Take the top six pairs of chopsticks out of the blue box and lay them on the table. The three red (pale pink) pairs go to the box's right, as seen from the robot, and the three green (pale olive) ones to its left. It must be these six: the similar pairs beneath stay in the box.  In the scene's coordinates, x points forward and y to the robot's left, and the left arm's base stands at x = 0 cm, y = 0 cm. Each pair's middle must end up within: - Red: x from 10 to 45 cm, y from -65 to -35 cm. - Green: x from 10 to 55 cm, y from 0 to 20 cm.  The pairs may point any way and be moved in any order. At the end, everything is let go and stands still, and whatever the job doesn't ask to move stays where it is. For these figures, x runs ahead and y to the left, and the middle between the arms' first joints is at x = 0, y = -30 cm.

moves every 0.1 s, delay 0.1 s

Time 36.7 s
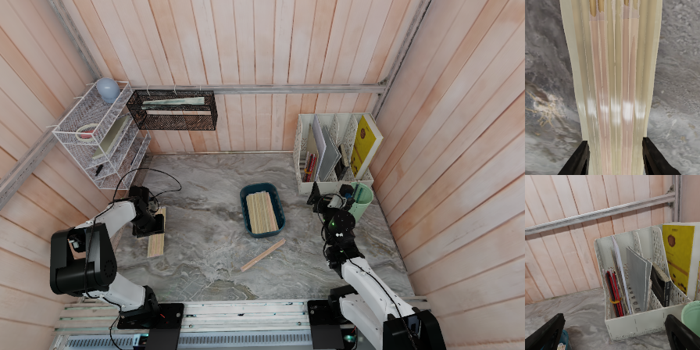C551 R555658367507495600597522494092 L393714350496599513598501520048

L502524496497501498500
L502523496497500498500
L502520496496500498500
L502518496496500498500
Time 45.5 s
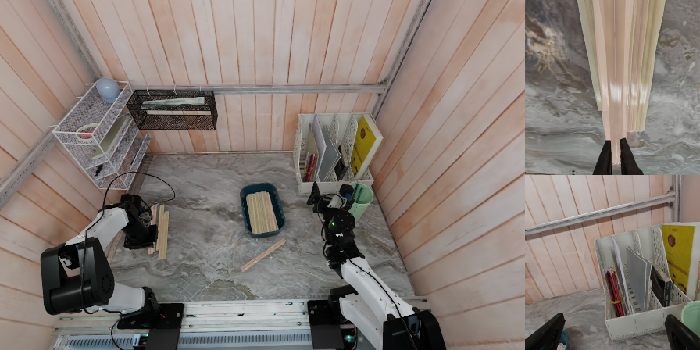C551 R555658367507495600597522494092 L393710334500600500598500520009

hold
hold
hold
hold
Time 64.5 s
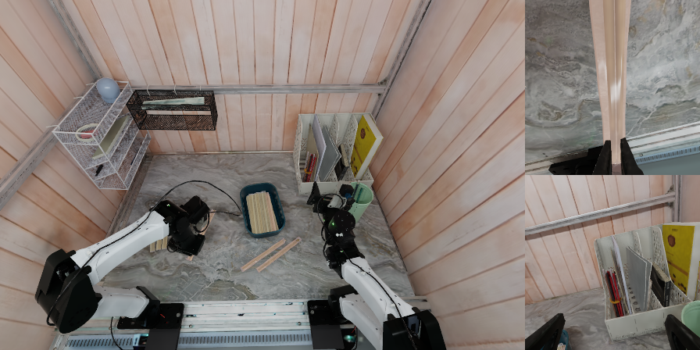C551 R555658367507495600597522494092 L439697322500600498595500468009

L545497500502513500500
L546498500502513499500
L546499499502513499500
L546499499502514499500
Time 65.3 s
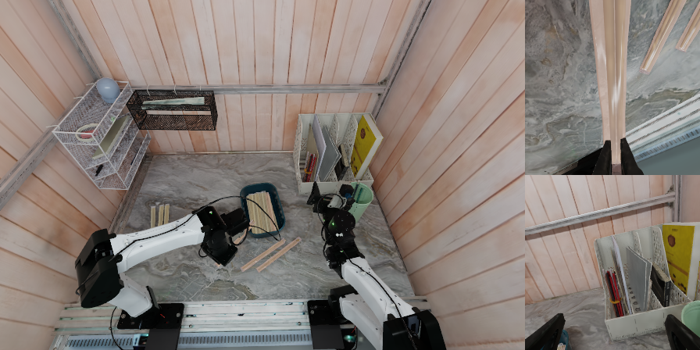C551 R555658367507495600597522494092 L466697317499600498579500439009

L546501496502517500500
L546501496502517500500
L546501495501518501500
L544504495501514501500
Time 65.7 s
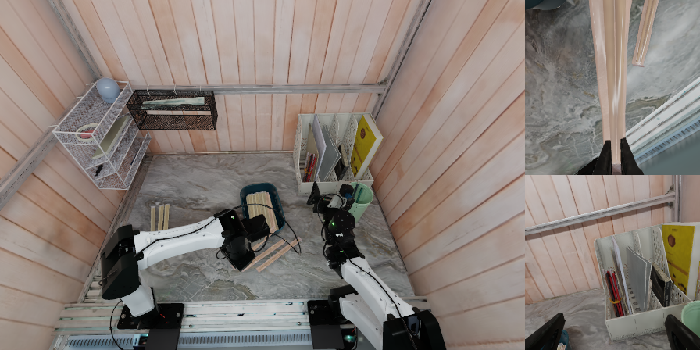C551 R555658367507495600597522494092 L481696314501600499568499426009

L542506495501511502500
L538515494501507502500
L536523494501504502500
L527534497
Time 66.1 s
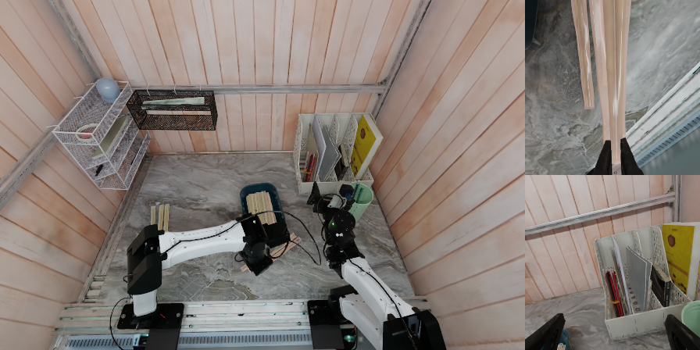C551 R555658367507495600597522494092 L493698311500600499559499419009

L522538500
L517530504
L512530504
L508530503
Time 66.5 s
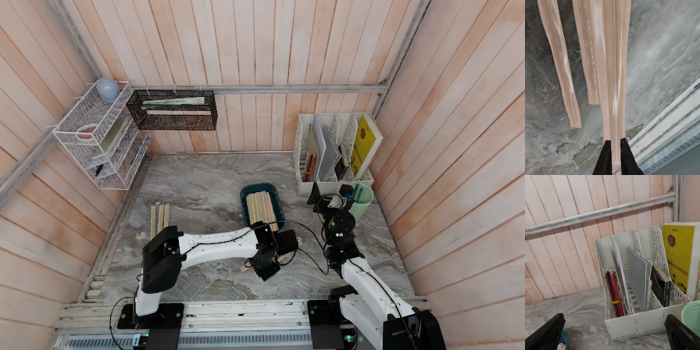C551 R555658367507495600597522494092 L498706310499600499558499418009

L506531503
L506530502
L506524503
L506521503
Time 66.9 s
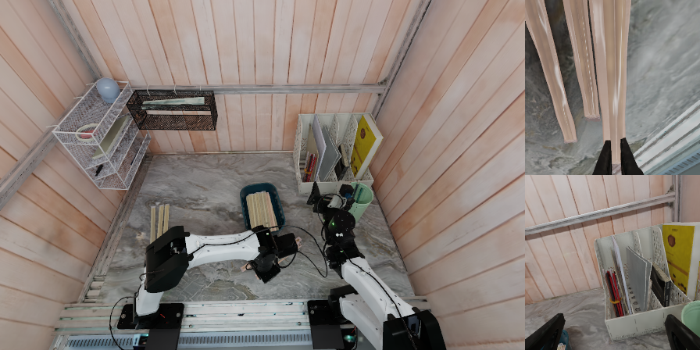C551 R555658367507495600597522494092 L499712310500600499558499419009

L505520502
L504521502
L503522501
L502522501
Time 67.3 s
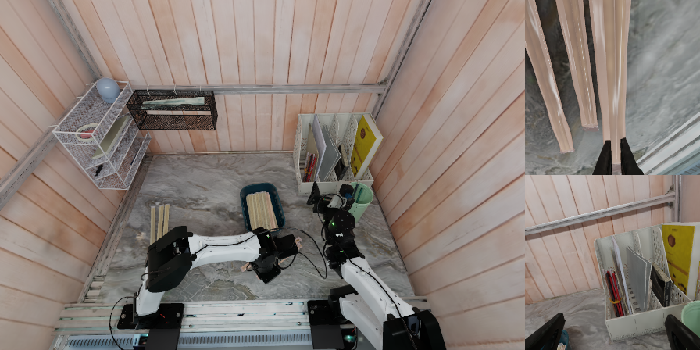C551 R555658367507495600597522494092 L499715310501600499558499419009

L502520502
L502516502
L503514502
L502512501
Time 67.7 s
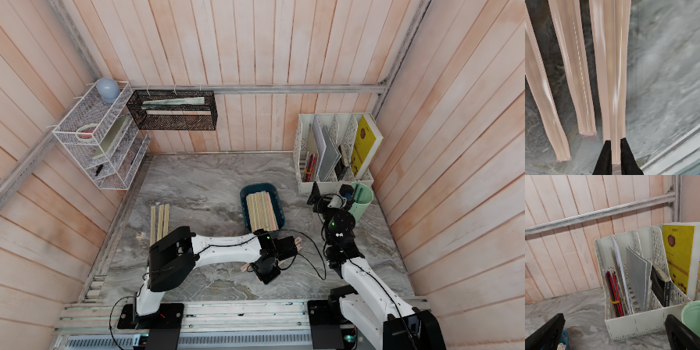C551 R555658367507495600597522494092 L500717310501600499558499419009

L501512501
L501512501
L501512501
L501511501500500502513
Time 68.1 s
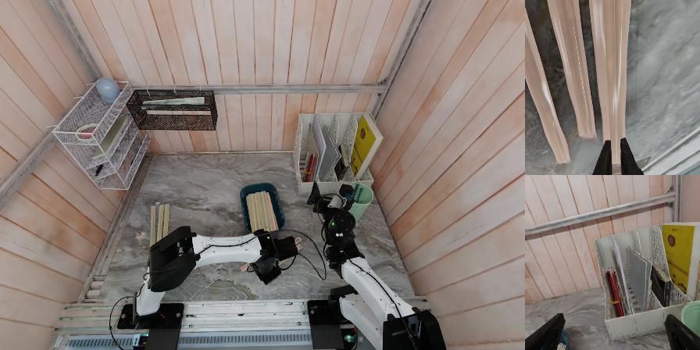C551 R555658367507495600597522494092 L500718310501600500558499419009

L501506500500500501513
L501501501500500500509
L502498501
L501498501
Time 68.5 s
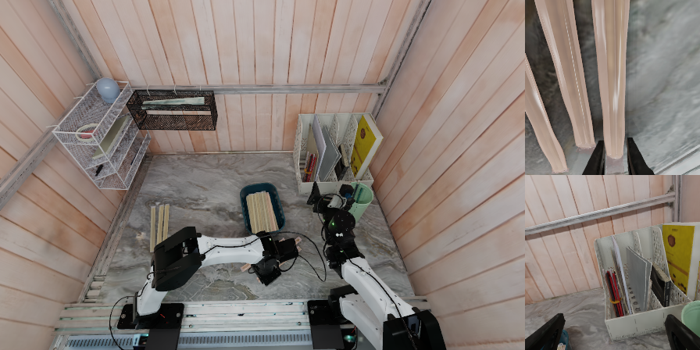C551 R555658367507495600597522494092 L500721310499600500558500419020

L501498500
L501498500
L501498500
hold
L501498500
L501499500
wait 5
L501485500
L500472500
L500455500500500500539
L497444499500500500539
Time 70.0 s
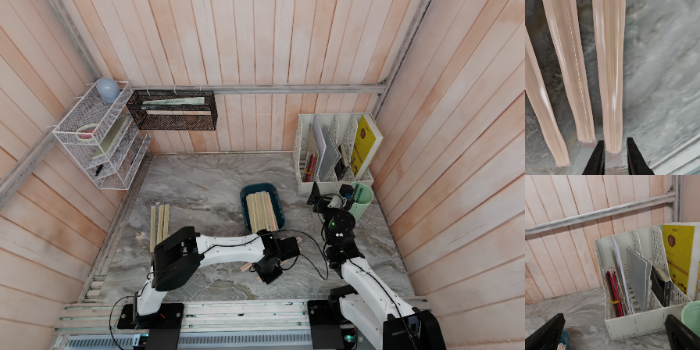C551 R555658367507495600597522494092 L501718311499600500558500419029

L494443498500500500521
L491447496
L489465495
L488481495
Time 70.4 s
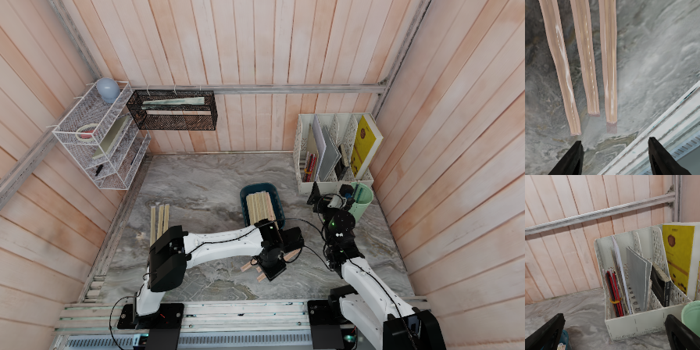C551 R555658367507495600597522494092 L503703312501600500558500419059

L490491496
L493492497
L495492498
L496492498
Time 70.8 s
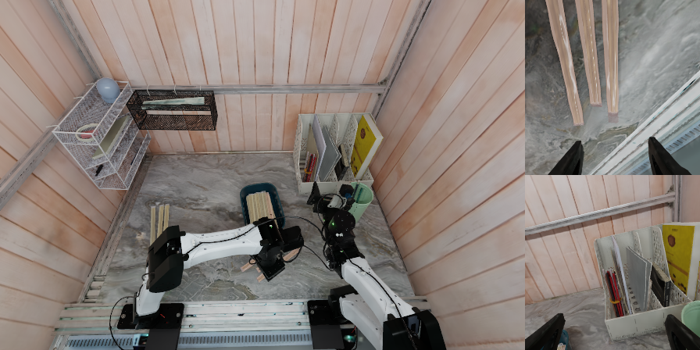C551 R555658367507495600597522494092 L501701311498600499558500418059

L497492499
L498493499
L498497499
hold
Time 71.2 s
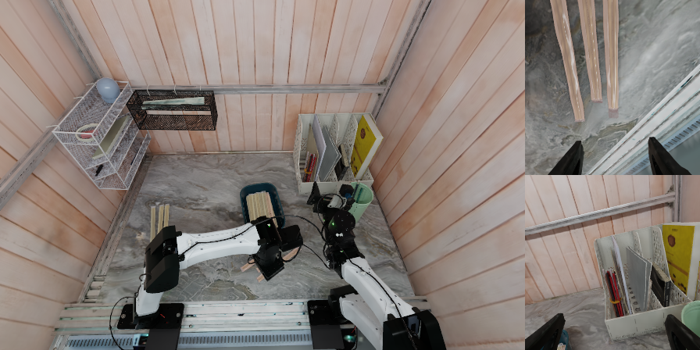C551 R555658367507495600597522494092 L500699311500600500558500419059

L499503500
L499503500
L499503500
L499503500
L499503500
L500502500
hold
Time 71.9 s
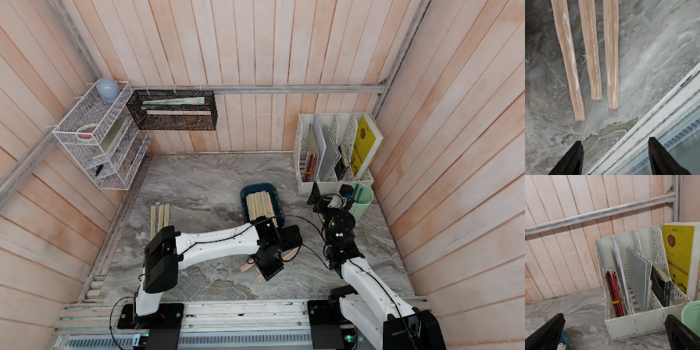C551 R555658367507495600597522494092 L500699311500600500558500419059

hold
hold
hold
hold
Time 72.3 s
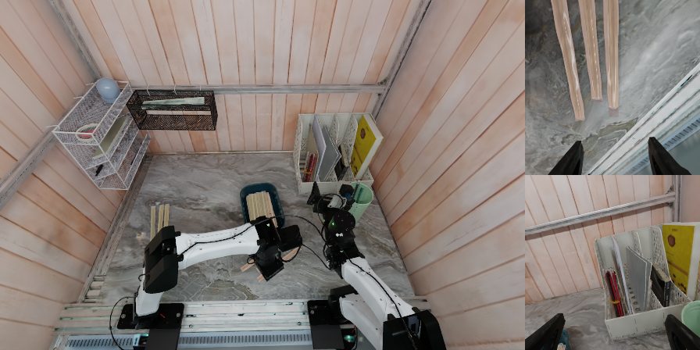C551 R555658367507495600597522494092 L500699311499600500558500419059

hold
hold
hold
hold
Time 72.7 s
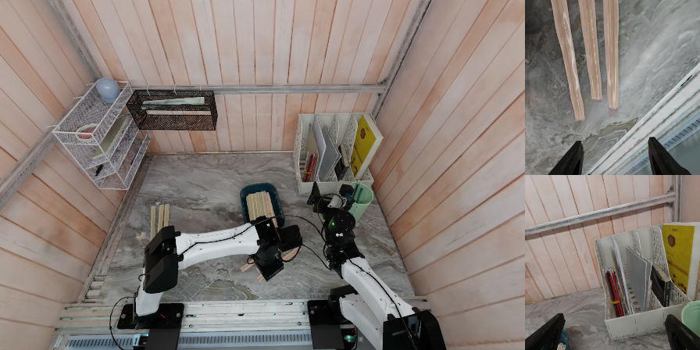C551 R555658367507495600597522494092 L500699311499600500558500419059

hold
hold
hold
hold
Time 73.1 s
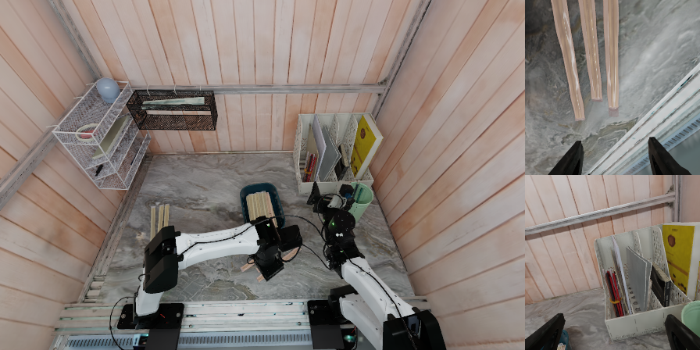C551 R555658367507495600597522494092 L500699311499600500558500419059

done
